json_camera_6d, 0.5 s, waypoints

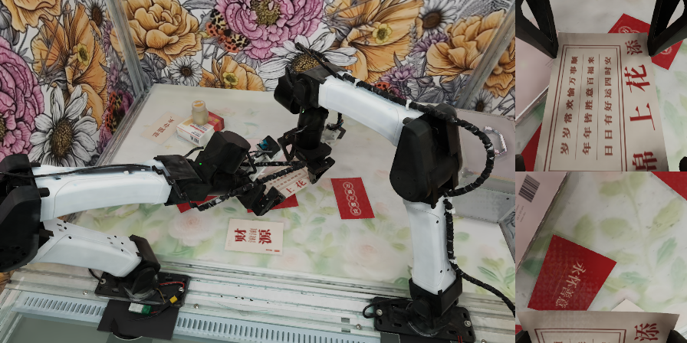R 109 -9 792, -5 68 73, 57 62 -54, 90. L 22 30 746, 64 7 76, 57 61 -54, 94. Camera 723, 0 -66 -76
{"right": {"position": [0.109, -0.009, 0.792], "rotation": [0.821, -0.388, 0.418, 0.568, 0.618, -0.543], "gripper": 0.090}, "left": {"position": [0.022, 0.030, 0.746], "rotation": [0.506, -0.786, -0.355, 0.573, 0.614, -0.542], "gripper": 0.094}}

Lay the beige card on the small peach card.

{"right": {"position": [0.109, -0.009, 0.792], "rotation": [0.821, -0.389, 0.418, 0.569, 0.618, -0.542], "gripper": 0.084}, "left": {"position": [0.023, 0.042, 0.760], "rotation": [0.542, -0.783, -0.307, 0.574, 0.611, -0.545], "gripper": 0.095}}
